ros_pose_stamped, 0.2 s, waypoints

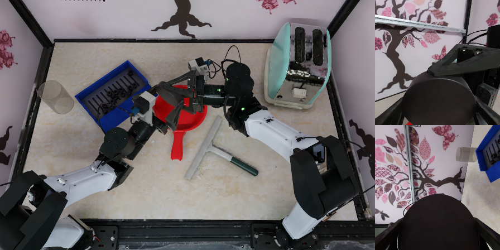R 362 33 254, 8 100 -5, 4 -6 -100, 83. L 352 43 252, 79 -58 16, -60 -80 3, 83. Camera -1 -4 875, 40 -1 -92, -1 -100 0
right_pose: {position: {x: 0.3616, y: 0.0325, z: 0.2535}, orientation: {x: -0.726, y: 0.014, z: -0.044, w: 0.686}}
right_gripper: {position: 0.0831}
left_pose: {position: {x: 0.3523, y: 0.0427, z: 0.2523}, orientation: {x: 0.618, y: -0.191, z: 0.720, w: 0.250}}
left_gripper: {position: 0.0832}

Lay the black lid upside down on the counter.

right_pose: {position: {x: 0.3618, y: 0.0326, z: 0.2542}, orientation: {x: -0.726, y: 0.014, z: -0.048, w: 0.686}}
right_gripper: {position: 0.0932}
left_pose: {position: {x: 0.3513, y: 0.0428, z: 0.2533}, orientation: {x: 0.617, y: -0.194, z: 0.719, w: 0.254}}
left_gripper: {position: 0.0423}
